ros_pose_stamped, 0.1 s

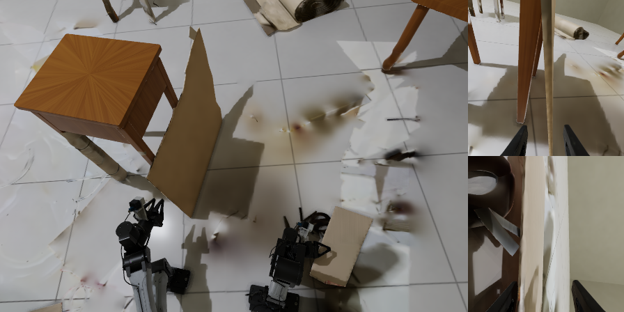R 225 -412 49, 22 -94 -24, -6 -26 96, 56. L 252 274 258, 97 -5 -25, 1 -97 23, 38. Camera 24 -176 1267, 42 17 -89, 20 -98 -9
right_pose: {position: {x: 0.2248, y: -0.4119, z: 0.0489}, orientation: {x: 0.787, y: 0.045, z: 0.108, w: 0.606}}
right_gripper: {position: 0.0560}
left_pose: {position: {x: 0.2519, y: 0.2738, z: 0.2580}, orientation: {x: 0.787, y: 0.075, z: 0.606, w: 0.089}}
left_gripper: {position: 0.0385}

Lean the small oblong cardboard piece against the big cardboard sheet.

right_pose: {position: {x: 0.2297, y: -0.4198, z: 0.0492}, orientation: {x: 0.790, y: 0.045, z: 0.127, w: 0.598}}
right_gripper: {position: 0.0562}
left_pose: {position: {x: 0.2520, y: 0.2738, z: 0.2578}, orientation: {x: 0.787, y: 0.076, z: 0.606, w: 0.090}}
left_gripper: {position: 0.0397}
